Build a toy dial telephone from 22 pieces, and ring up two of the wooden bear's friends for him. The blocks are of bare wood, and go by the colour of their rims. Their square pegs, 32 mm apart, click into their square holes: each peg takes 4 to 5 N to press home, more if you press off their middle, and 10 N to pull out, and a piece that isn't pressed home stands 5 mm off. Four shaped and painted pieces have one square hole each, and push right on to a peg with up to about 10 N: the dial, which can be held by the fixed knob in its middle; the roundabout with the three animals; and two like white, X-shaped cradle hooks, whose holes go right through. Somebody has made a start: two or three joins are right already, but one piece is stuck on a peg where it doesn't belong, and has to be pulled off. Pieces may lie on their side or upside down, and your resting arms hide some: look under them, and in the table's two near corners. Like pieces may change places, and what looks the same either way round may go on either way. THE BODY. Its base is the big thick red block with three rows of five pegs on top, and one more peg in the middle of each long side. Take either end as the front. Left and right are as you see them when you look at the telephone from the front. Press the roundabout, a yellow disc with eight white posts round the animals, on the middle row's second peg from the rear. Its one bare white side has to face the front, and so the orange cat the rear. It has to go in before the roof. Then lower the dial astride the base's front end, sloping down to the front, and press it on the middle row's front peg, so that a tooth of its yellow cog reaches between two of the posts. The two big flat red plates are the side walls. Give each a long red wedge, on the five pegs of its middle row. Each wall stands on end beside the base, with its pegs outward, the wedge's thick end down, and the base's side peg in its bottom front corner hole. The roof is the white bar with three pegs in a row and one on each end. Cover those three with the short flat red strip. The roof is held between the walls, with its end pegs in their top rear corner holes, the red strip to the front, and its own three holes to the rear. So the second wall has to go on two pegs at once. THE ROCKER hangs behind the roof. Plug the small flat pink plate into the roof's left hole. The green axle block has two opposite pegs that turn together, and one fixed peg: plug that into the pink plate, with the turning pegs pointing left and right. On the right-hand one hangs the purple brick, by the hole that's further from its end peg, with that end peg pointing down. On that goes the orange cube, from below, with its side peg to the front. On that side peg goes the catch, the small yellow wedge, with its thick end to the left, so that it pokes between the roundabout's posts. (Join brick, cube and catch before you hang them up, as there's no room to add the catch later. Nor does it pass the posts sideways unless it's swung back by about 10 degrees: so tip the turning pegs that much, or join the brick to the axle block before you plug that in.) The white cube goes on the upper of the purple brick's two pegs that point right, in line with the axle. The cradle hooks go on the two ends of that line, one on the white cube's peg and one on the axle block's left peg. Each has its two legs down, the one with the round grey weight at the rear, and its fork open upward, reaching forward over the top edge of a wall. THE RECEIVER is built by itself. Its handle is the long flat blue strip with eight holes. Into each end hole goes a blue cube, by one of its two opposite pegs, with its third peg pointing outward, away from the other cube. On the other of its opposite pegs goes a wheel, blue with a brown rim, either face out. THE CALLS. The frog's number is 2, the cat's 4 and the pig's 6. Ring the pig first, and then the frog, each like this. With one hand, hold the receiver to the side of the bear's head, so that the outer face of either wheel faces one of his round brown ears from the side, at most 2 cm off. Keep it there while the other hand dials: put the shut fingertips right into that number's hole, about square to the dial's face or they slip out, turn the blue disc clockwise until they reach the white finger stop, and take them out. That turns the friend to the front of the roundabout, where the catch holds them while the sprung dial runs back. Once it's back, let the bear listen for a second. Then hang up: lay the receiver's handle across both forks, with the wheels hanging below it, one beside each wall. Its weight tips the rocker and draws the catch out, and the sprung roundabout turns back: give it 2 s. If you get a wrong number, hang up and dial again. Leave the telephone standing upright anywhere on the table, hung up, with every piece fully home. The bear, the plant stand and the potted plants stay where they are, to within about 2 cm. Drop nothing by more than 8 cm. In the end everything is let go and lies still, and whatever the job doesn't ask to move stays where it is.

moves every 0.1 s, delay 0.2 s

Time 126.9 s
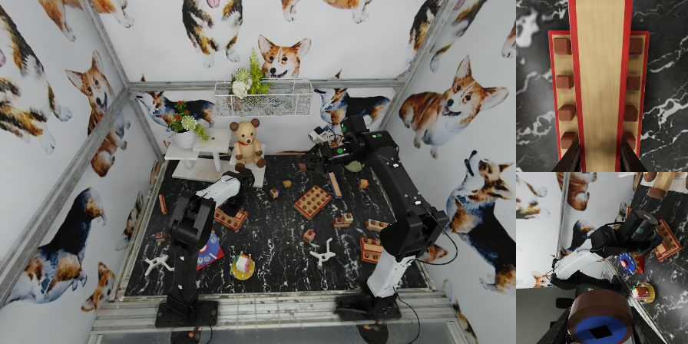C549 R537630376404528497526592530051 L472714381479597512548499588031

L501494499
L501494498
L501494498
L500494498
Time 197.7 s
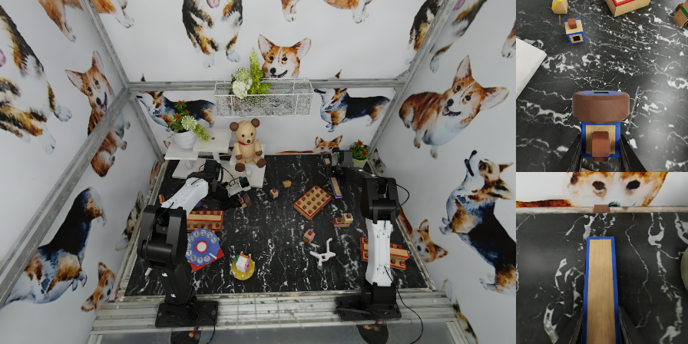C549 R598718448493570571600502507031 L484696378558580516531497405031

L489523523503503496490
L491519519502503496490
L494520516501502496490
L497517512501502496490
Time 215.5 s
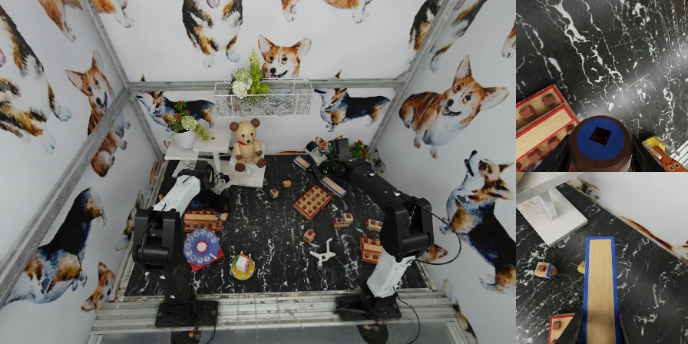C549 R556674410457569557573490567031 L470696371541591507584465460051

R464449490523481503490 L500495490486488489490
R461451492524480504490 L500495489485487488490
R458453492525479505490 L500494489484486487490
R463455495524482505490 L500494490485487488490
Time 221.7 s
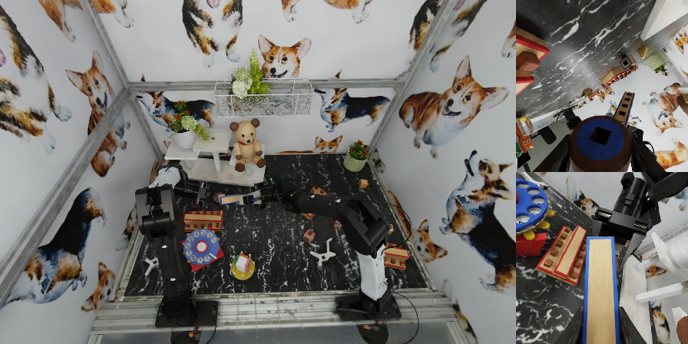C549 R484682377408538513484435575031 L463694386589546505523447582051

R498495502
R499496501
R499496501
R498496501
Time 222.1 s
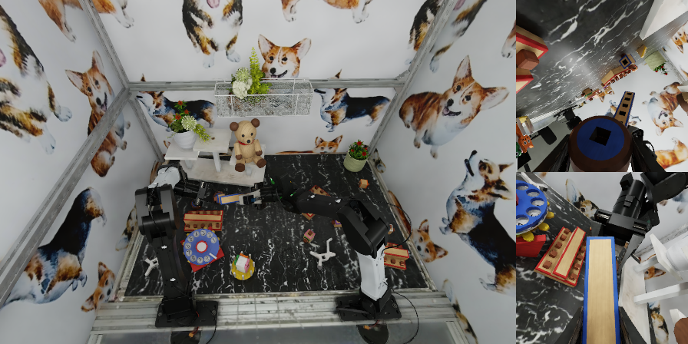C549 R484681377408537513485435574031 L463693386589545505523446581051

R498496501
R499496501
R499496501
R499496501
R499496501
R499496502
R499497501
R499497501
R499498501
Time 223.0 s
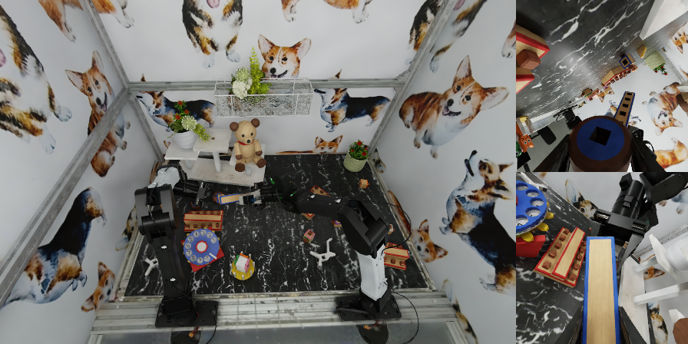C549 R484681377408536514485434574031 L463693386589545505523447581051

R499498501
R499498501
R499498501
R499498501
R499498501
R499498501
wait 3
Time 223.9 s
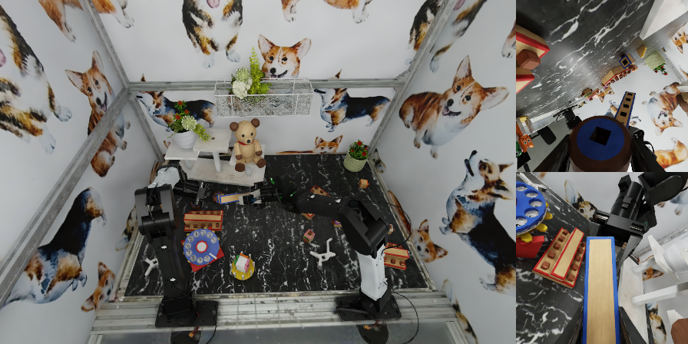C549 R484681377408536514485434573031 L463693386589545505523447581051

hold
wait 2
L502498498
L506494494499501499490
L508492493
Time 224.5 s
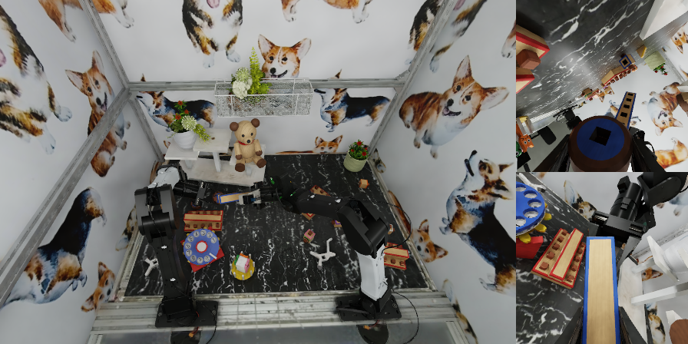C549 R483680377407535514485433573031 L463693386589545505523447582051

L507493495
L505496497
L503499498
L503500499
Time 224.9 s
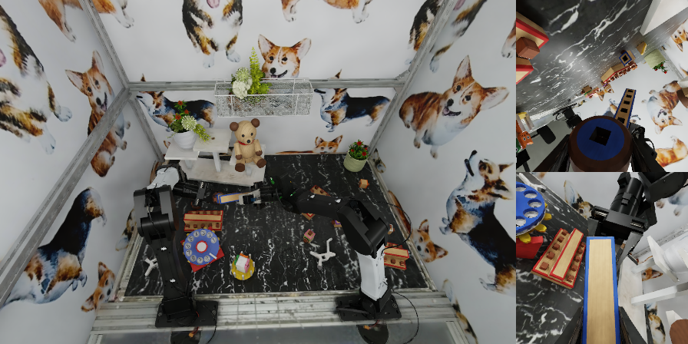C549 R483680377407535514485433573031 L464692385589545505522446582051

L504500499
L504500499
L504500499
L503500499
L503500500
L503500500
L504500500
L503500500
L503500500
L503500500
L504500500
L504500500
L503500500
L503500500
L503500500
L502500500
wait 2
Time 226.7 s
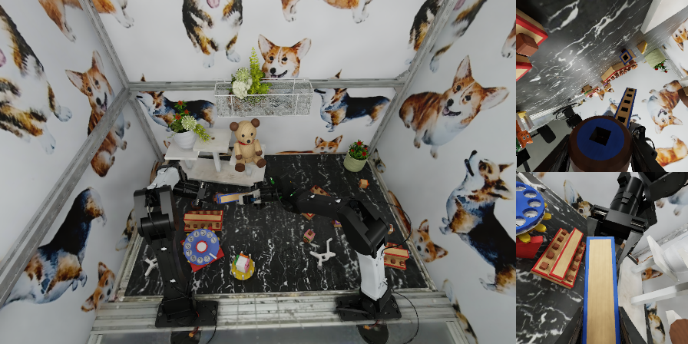C549 R483680377408535514486433573031 L464691384589545505522447582051

hold
L500499501500501500490
L499498502
L499498502
L499499503
L499502502
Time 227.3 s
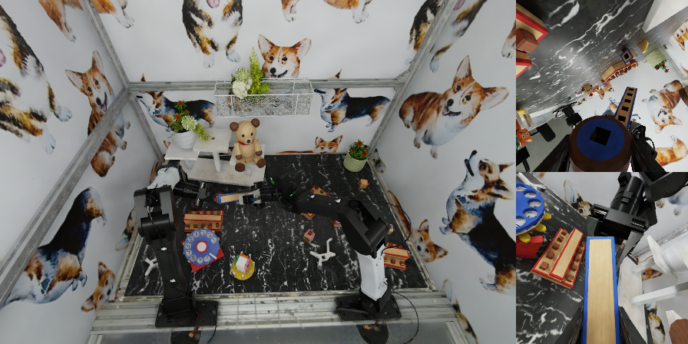C549 R483680377408535514486433573031 L464691384589545504522448582051

L499502503
L499502503
L499502503
L499502503
L499502503
L499502503
L499502503
L499503502
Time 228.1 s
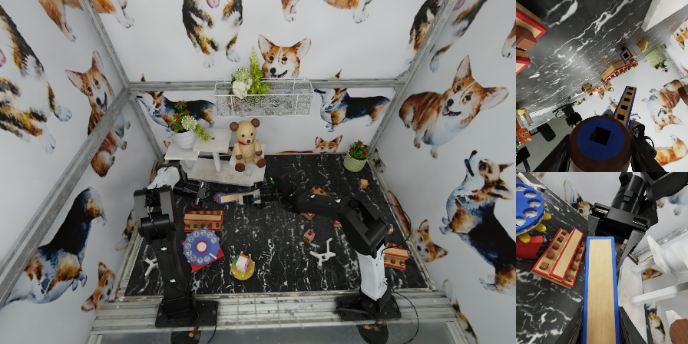C549 R483680377408535514486433573031 L464690384589544504523447582051

L500505501
L500505500
L500505500
L499505500
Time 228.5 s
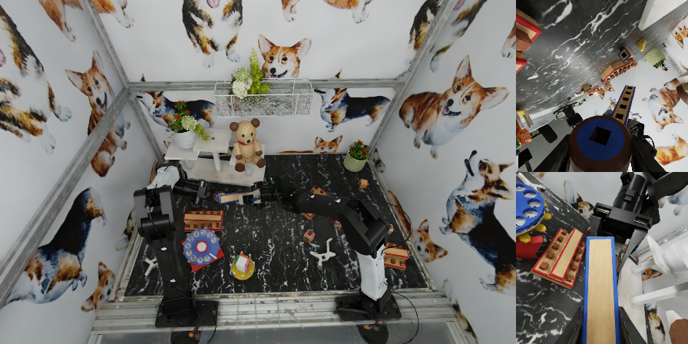C549 R483680377408535514486433573031 L464689385589545504523446581051

L499505500
L500505500
L500505500
L499505500
L499505500
L500505500
L500505500
L500505500
L500505500
L500505500
L499505500
L499505500
L500505500
L500505500
L500505500
L500505500
L500505500
L499505500
L500504500
L500502500
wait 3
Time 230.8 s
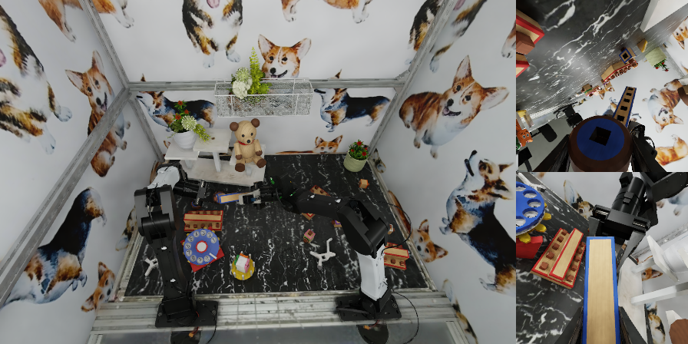C549 R483680377408535514486433573031 L464691385589544504523446581051

L500499499
L501498498
L502496496
L503495495
L503495495
L502495495
L501495496
L501494496
L501494496
L501494496
L501494496
L500494496
L500494497
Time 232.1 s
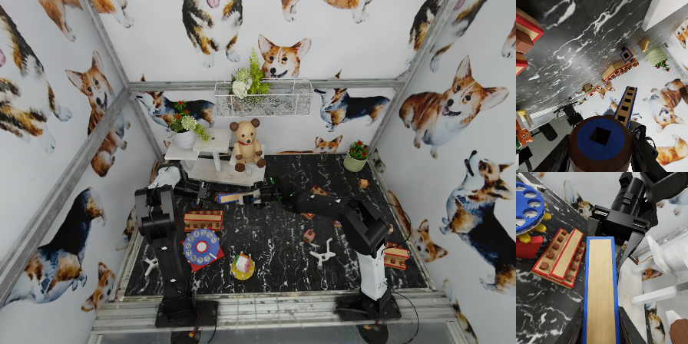C549 R483680377408535514486433573031 L465691384590544503523447582051

L500494499
L500495499
L500495499
L500495499
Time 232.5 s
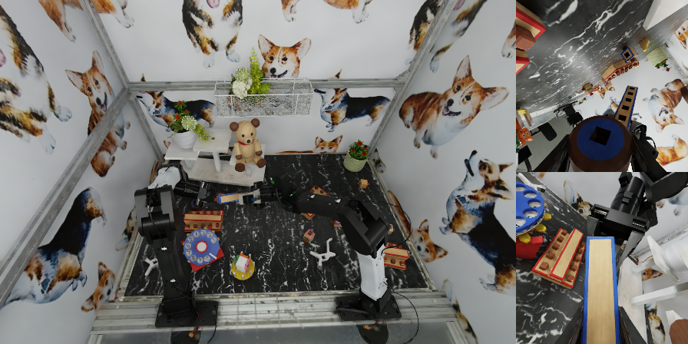C549 R483680377408535514486433573031 L465691384590544503523447582051

L500495499
L500495499
L500497499
hold
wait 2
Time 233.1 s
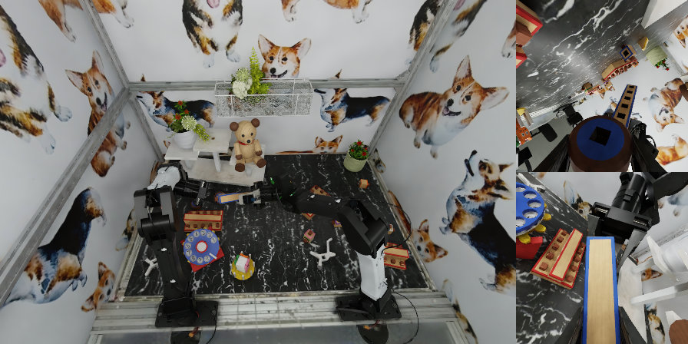C549 R483680377407535514486433573031 L465689384589545504523447581051

R503508503499502498490 L502495497499500499490
R505514505498504496490 L505489493498500498490
R508524509496507493490 L508485491497500496490
R511533511495509491490 L510482491496500494490
R516545514493512487490 L513477489494499492490
R521557517491515483490 L516472487493499490490
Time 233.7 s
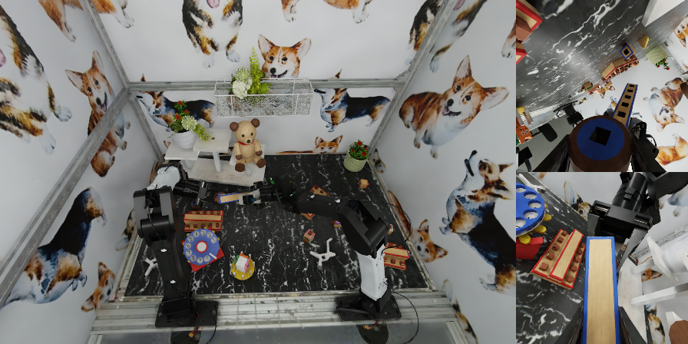C549 R483680377407535514486433573031 L465689383589545504523447581051

R526566519490517481490 L518469486492499488490
R530574521489519478490 L520465485490499487490
R535582524488521475490 L522460483489498485490
R540591526487524472490 L524456481488498483490
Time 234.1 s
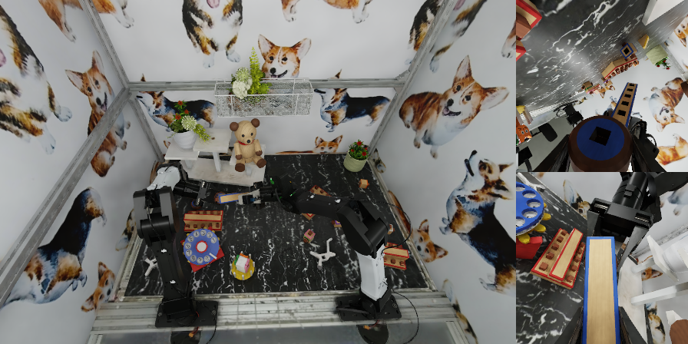C549 R483680377408535514486433573031 L466688382589545504523447581051

R540591525487523473490 L524456481488498483490
R540590525487523473490 L524456481488498483490
R540590525487523473490 L524456481488498483490
R540590525487523473490 L524456481488498483490
R530571520490518479490 L519465485491499487490
R520552516493513485490 L514474489493499490490
R513536510495509490490 L509482492495499493490
R506520505497505495490 L505489496498500496490
R501502498500499500490 L499498500500500500490
R495484490503494505490 L494506504502500503490
R495485491503495505490 L495506504502500503490
R496486492503495504490 L495506504502500503490
R497486494503496504490 L497506503502501503490
R497486494503496504490 L497506503502501503490
R499493497502498502490 L499502502501501501490
R501499500500500500490 L501499500500501500490
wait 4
R501499499501499501518
R500499499501499501518
R500499499501499501516
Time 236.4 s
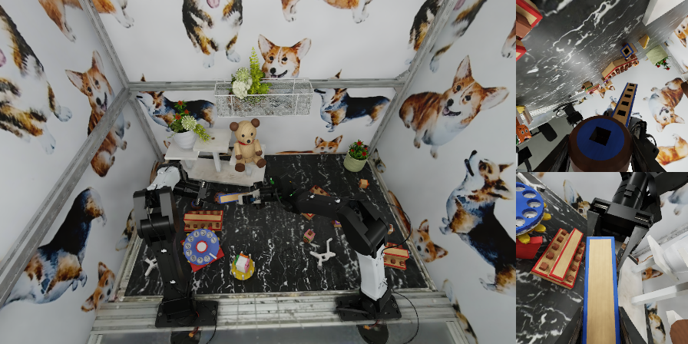C549 R483680377408536514486434573032 L466688382589545503523447582051

hold
L500502502
L500502502
R500499498 L500503502
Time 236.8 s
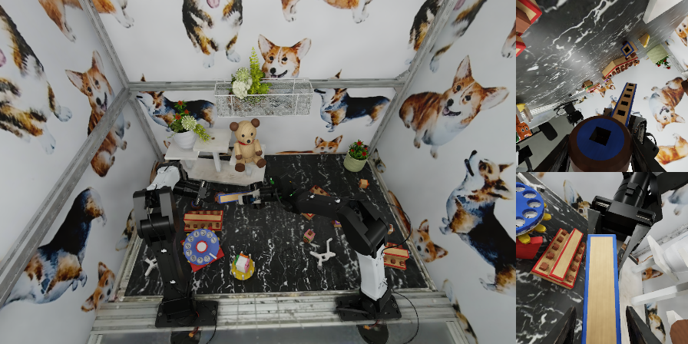C549 R483680377408536514486434573048 L466687382589545503524447582051

L499502502
R506498497 L499503502
R513496496 L499503502
R523492494498500500500 L500503501
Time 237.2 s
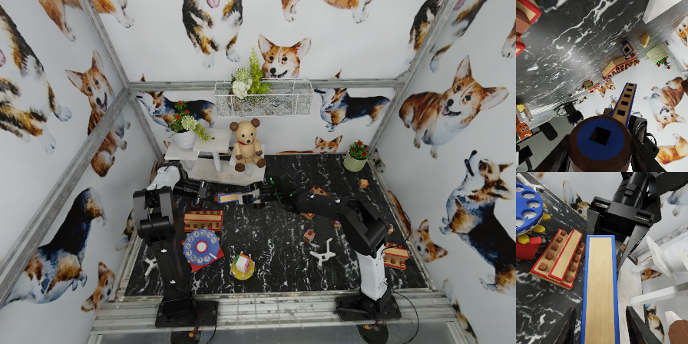C549 R483680377407535514486433573048 L466687382589545503524447581051

R531486494497502500500 L500503501
R530479498491505502500 L500503501
R524479500484508503500 L500503501
R519486501475512504500 L500503501
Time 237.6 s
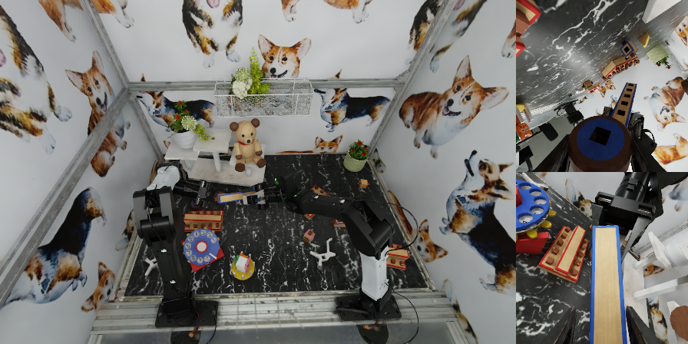C549 R489680377408536515487435575048 L466687382589545503524447581051

R518493501469514504500 L500503501
R519494503465517505500 L500503501
R521492506463520505500 L500503501
R521490507462522506500 L500503501
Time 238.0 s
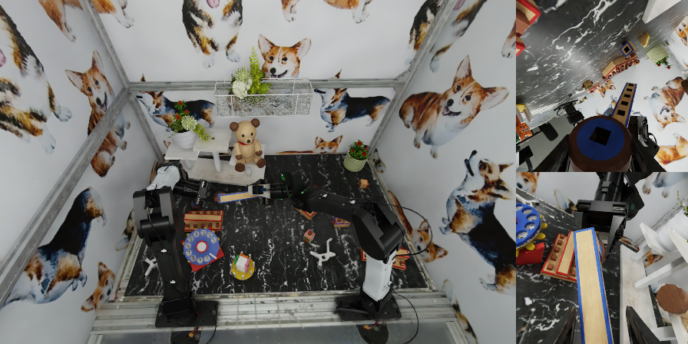C549 R493675378408535517497451587048 L466687382589545503524447581051

R521490508462523507500 L500503501
R520490508462523508500 L499503501
R520491508462523508500 L499502501
R521490508462524509500 L500502500
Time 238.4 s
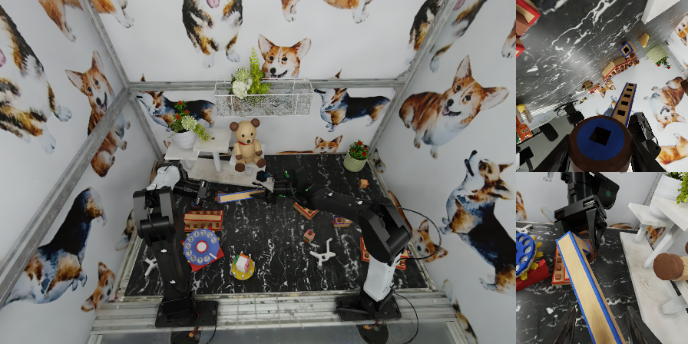C549 R497672381409536522517483597048 L466687382589545503524446581051

R521489508463524510500 L500502500
R521486509464524511500 L500502500
R521485509465525511500 L500502500
R520485509465525512500 L500502500
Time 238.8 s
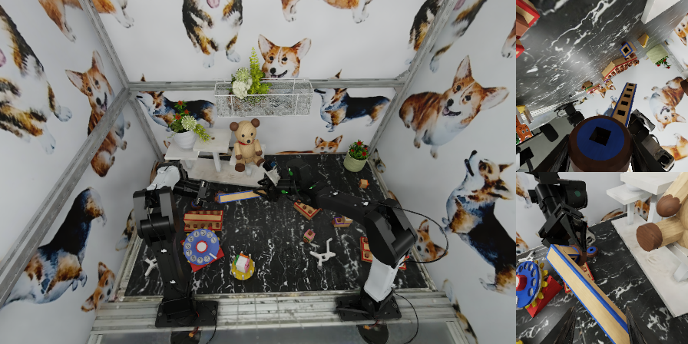C549 R501671384411538527535516592048 L466687383589545503524446581051

R520483508466525512500 L500502500
R520481509467525514500 L500502500
R521479510468526514500 L500502500
R521477510469526515500 L500502500
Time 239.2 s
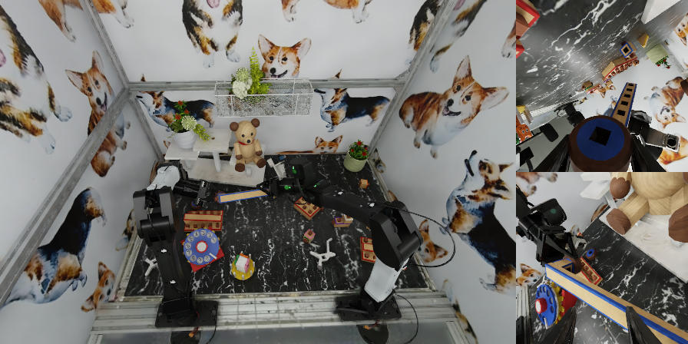C549 R506670387415540533550549571048 L466687383589545503524446581051

R520476509470526516500 L500502500
R521476508471527516500 L500502500
R521477508471527517500 L500502500
R521477508471527517500
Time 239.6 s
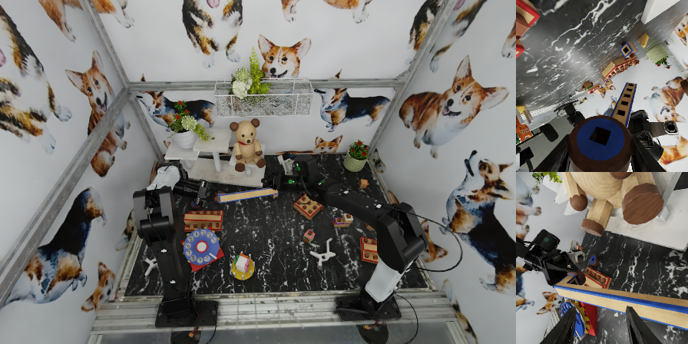C549 R512669390419542540556576533048 L466688383589545503524446581051

R522477509472527518500
R522477508472528518500
R522478508473528518500
R520478507475526518500
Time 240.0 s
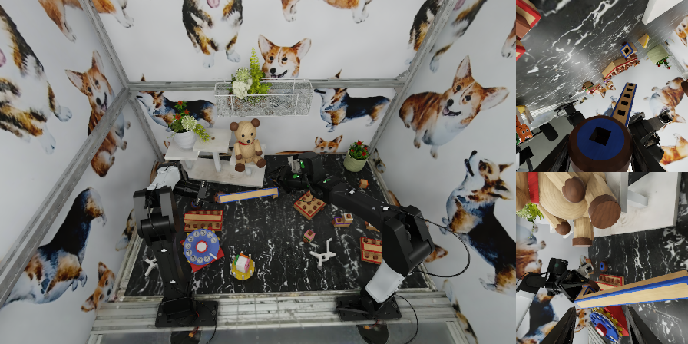C549 R518667391423544546547588495048 L466688383589545503524447581051

R519479508477525517500
R512484509483520513500
R505489511488516510500
R502491510494510506500 L501496503503499499490
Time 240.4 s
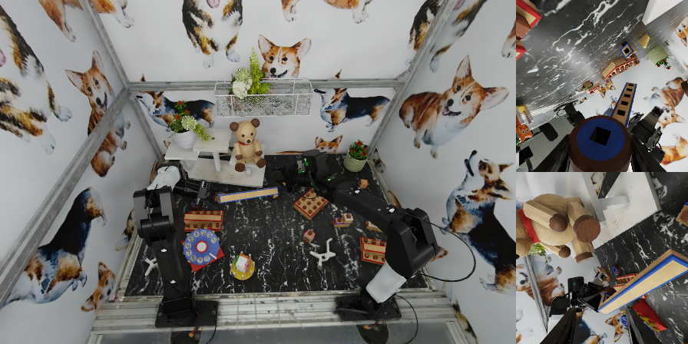C549 R522666392427545551530589465048 L466688383589545503524447581051

R500495509498507503500 L502491505505499499490
R500498508500504501500 L503480512512498497490
R500500507500503500500 L505467516518497495490
R501499507 L506459518521497493490
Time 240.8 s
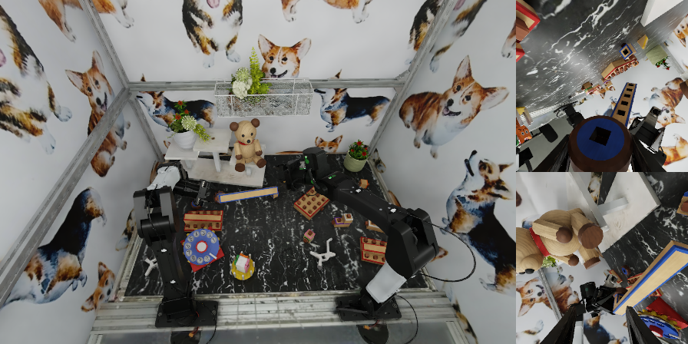C549 R523664394429545555518586453048 L465688383589545504524446581051

R501497506 L507452516522498493490
R501496506 L507454512520499493490
R500496505 L507459510518500493490
R500496505 L506464508516500494490
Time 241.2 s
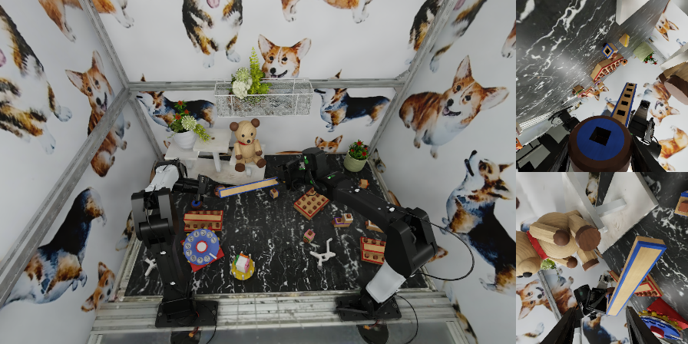C549 R523665394430545555518586452048 L466683388590542512520436574051

R500496505 L505467506514500495490
R501496506502502500500 L504470504512500497490
R501496506502502500500 L504473502510501497490
R501496506502502500500 L504476501509501498490
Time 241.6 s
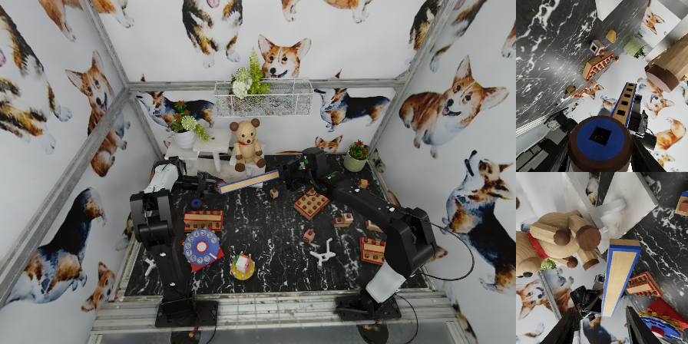C549 R523664394430545555518586452048 L467678390592537516517429568051

R501496505502502499500 L504477501509501498490
R501497505502502499500 L504478501508501498490
R501497505 L503478501508501498490
R501499504 L503478501508501498490
